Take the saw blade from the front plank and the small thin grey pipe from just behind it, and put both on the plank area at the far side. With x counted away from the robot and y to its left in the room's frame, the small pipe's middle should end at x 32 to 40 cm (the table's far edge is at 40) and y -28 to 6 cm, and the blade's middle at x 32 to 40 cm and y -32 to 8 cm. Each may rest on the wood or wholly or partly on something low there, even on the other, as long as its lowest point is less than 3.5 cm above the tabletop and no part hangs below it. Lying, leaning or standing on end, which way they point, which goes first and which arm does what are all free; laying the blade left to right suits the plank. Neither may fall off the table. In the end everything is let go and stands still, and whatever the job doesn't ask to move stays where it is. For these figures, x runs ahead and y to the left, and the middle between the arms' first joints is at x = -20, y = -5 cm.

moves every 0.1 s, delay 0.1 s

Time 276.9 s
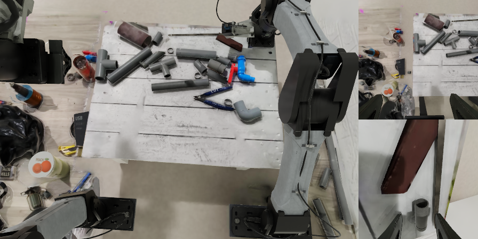C573 R562677368502596528505472596047 L440607311505588547600498495092

R500449499503500500510
R499441491504500500507
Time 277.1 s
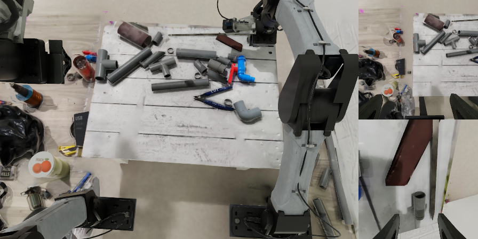C573 R562673368502596527505473596054 L440607311505588547600498495092

R499437476504500500510
R498425471508500500508
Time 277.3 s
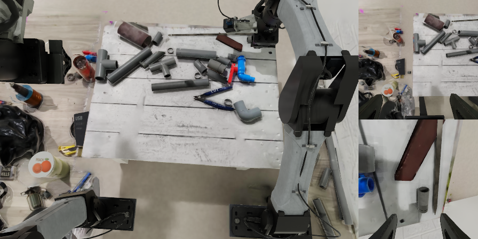C573 R562670365502597523505477597060 L440607311505588547600498495092

R498436478509500500500
R498457488507500500500
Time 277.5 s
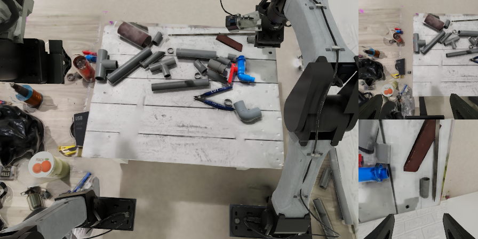C573 R562660361502596526505473596066 L440607311505588547600498495092

R498481494
R498491495
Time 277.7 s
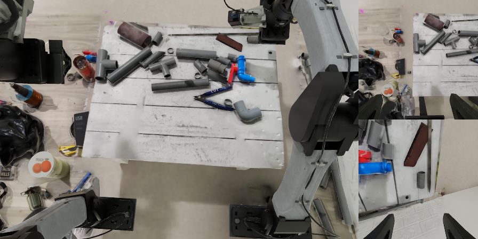C573 R562654359502596529505470595066 L440607311505588547600498495092

R498489497
R498487498
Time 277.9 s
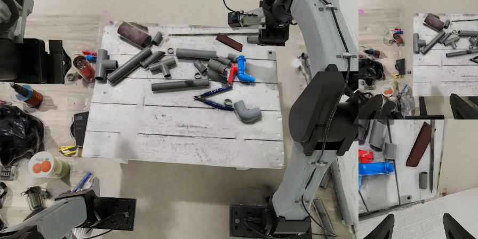C573 R562655359502596529505471596066 L440607311505588547600498495092

R498488498
R498488498
R498487498
R498487498
R498487498
R498488498
R498487498
R498487498
R498487498
R498487498
R498487498
R498488498
R498488498
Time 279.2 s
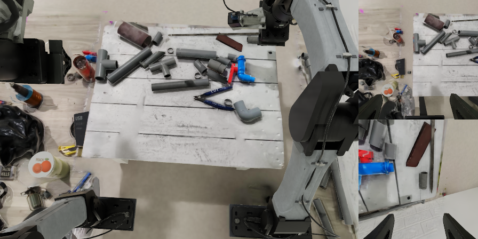C573 R562655359502596529505471596066 L440607311505588547600498495092

R499489498
R499492498
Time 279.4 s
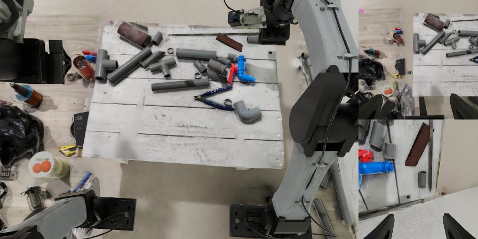C573 R562654359502595530505470595066 L440607311505588547600498495092

R499494498
R499494498
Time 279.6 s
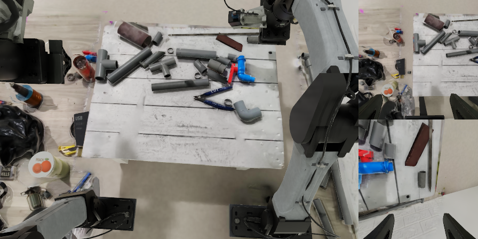C573 R562653359502595530505470595066 L440607311505588547600498495092

R499494498
R499495499
R500497499
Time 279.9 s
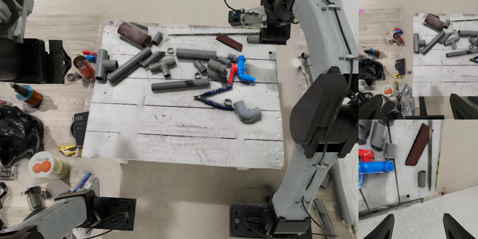C573 R562653359502595530505470595066 L440607311505588547600498495092

hold
hold
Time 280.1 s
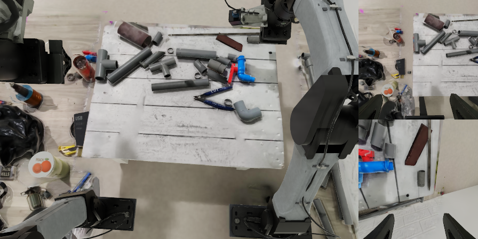C573 R562652359502595531505469595066 L440607311505588547600498495092

hold
hold
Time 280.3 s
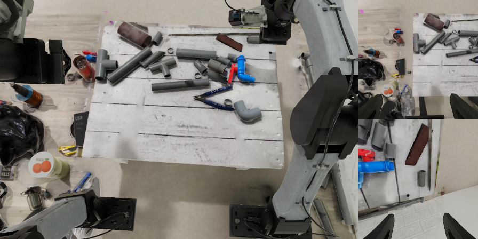C573 R562652358502595530505470595066 L440607311505588547600498495092

hold
hold
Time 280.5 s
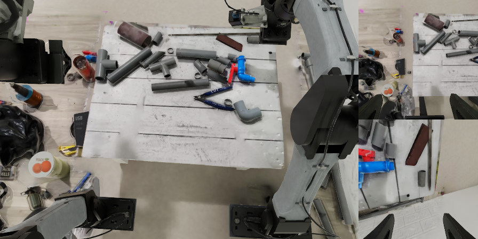C573 R562652358502595530505470595066 L440607311505588547600498495092

hold
hold
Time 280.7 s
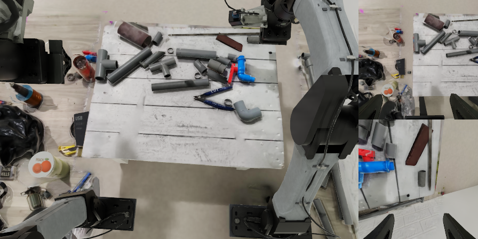C573 R562652358502595530505470595066 L440607311505588547600498495092

hold
hold
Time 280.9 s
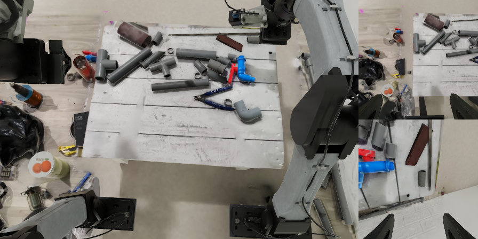C573 R562652358502595530505470595066 L440607311505588547600498495092

hold
hold
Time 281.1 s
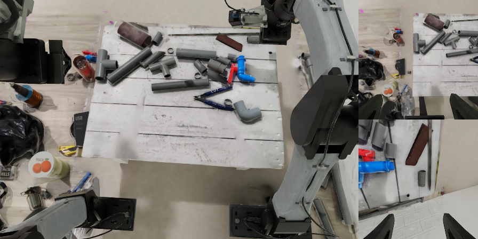C573 R562652358502595530505470595066 L440607311505588547600498495092

hold
hold
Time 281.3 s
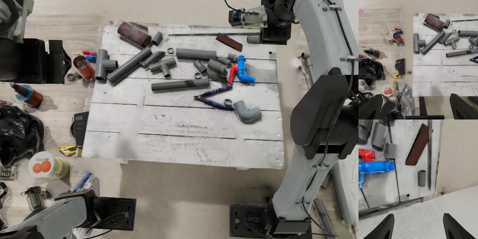C573 R562652358502595530505470595066 L440607311505588547600498495092

done
